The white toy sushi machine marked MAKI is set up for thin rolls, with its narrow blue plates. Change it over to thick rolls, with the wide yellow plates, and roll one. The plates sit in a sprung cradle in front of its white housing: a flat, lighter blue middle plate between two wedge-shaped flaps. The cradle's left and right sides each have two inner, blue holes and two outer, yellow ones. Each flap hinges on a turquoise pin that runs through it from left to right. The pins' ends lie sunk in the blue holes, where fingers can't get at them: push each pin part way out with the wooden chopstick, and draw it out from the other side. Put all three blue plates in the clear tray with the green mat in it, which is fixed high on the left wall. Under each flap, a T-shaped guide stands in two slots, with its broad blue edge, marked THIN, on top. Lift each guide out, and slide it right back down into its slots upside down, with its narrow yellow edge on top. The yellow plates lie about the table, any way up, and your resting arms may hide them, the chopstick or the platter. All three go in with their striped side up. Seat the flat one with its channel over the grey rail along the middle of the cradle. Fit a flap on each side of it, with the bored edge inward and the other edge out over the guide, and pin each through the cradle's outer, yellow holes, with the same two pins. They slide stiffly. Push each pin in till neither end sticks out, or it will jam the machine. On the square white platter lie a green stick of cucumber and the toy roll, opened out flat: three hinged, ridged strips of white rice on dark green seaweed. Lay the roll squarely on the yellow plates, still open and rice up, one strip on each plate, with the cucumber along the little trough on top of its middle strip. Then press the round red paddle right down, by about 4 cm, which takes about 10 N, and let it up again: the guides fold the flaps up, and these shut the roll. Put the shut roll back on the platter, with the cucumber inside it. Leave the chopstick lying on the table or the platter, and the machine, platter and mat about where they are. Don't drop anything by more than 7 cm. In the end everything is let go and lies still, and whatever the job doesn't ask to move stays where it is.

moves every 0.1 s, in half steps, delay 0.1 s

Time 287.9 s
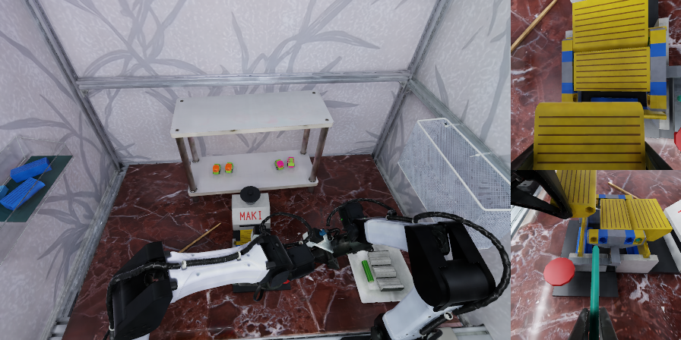C546 R531688340414550496495499600007 L496683328476587544597524507076

R496500499 L520522503
L524520502
R497500495 L530516504499500496490
R497500495 L539510508502500492490
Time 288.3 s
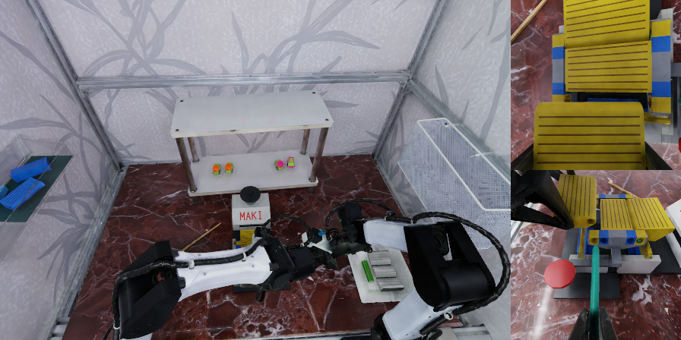C546 R531689340414550496495501600007 L497686328475587543597525507076

R497500495 L537508507502500482490
L535508507504500474490
L528510505503500472490
L526508504504502466490
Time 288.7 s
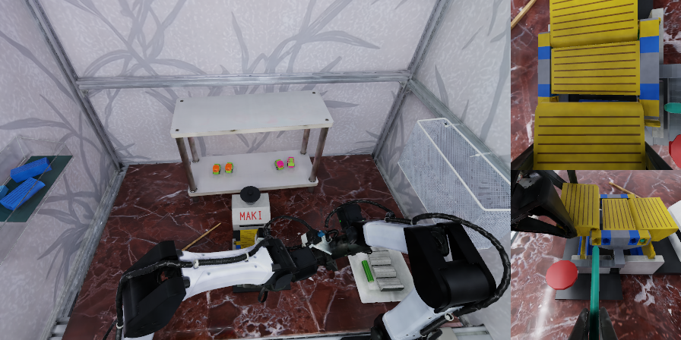C546 R530689339413550496495501600007 L498688328477587543597522507076

L527500507505502464490
L525504506503502464490
L521502507502502469490
L515498508503502474490
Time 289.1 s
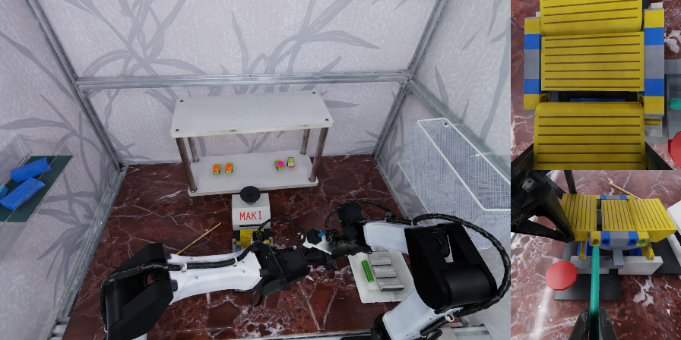C546 R530689339413550496495500600007 L499691327488589544599509508076

L511498507503504480490
L506498508502504486490
L502500509500502492490
L498500510
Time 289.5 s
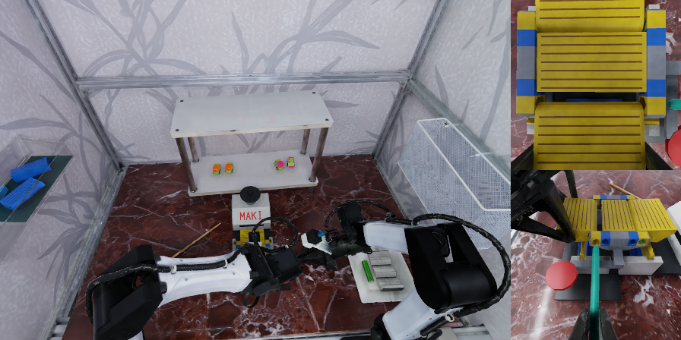C546 R530689339413550496495500600007 L499691328495590544600502508076

L498500508
L497500503
L497500503
L497500503
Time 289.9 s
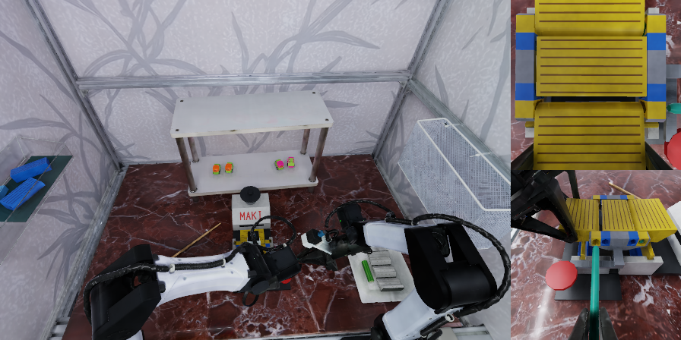C546 R530689339413550496495500600007 L499691328496590544600500508076

L497500503
hold
hold
hold
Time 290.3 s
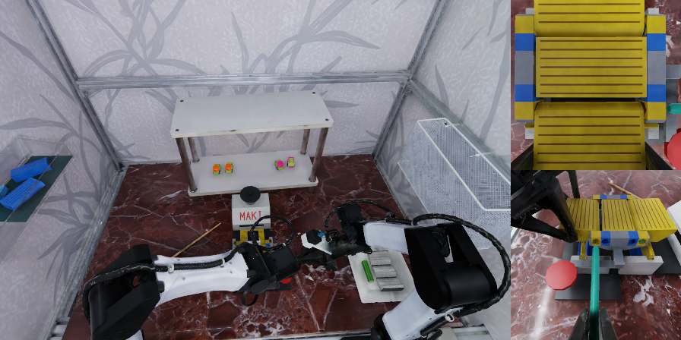C546 R530689339413550496495500600007 L499691328497590544600500507076

hold
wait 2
L499500504
L498498508
L498498508
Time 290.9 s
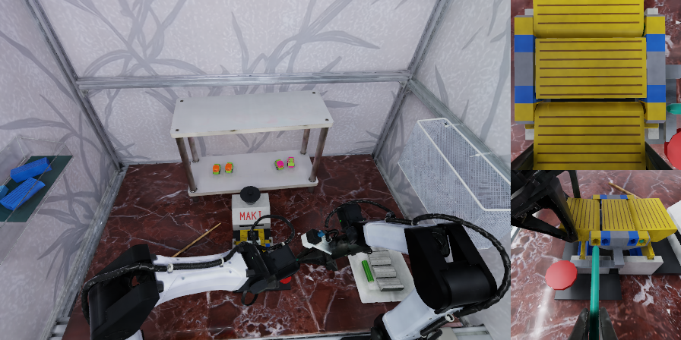C546 R530689339413550496495500600007 L498691329497590544600500507076

L499500506
L499500504
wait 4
R498500501
R493498502
R491498502
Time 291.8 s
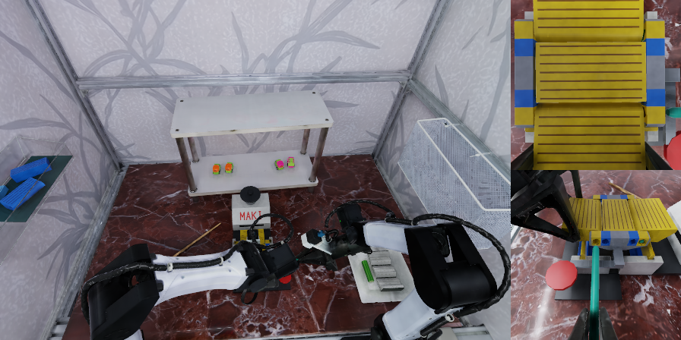C546 R530689339414550496495500600007 L498691329498590544600499507076

R489498503
R490498506
R490498506
R494498507
